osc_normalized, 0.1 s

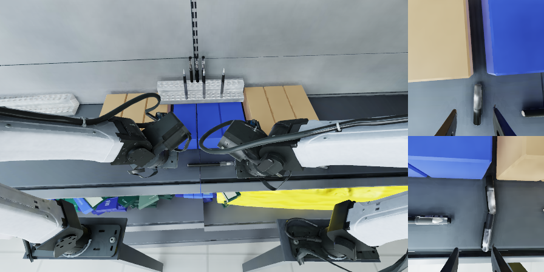R 189 -130 40, 42 -5 -91, 4 -100 7, 36. L 224 121 34, 49 -1 -87, -2 -100 0, 39. Camera -84 0 557, 59 0 -80, 1 -100 0

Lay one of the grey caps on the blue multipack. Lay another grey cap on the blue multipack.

[-0.001, -0.012, -0.014, 0.015, -0.016, -0.030, 0.21, 0.000, 0.000, 0.000, 0.000, 0.000, 0.000, 0.17]
